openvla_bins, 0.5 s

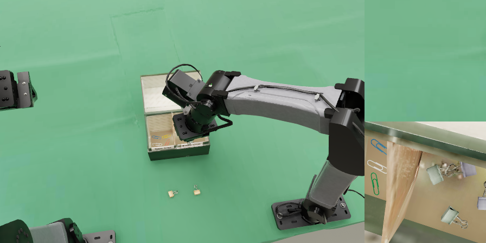R 16 36 772, -22 38 90, 92 -24 32, 18. L -356 -47 580, -7 5 100, 98 -16 8, 92. Camera 799, 0 -48 -88

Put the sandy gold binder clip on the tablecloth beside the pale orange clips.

128 128 128 128 127 128 39 128 128 128 128 128 128 255
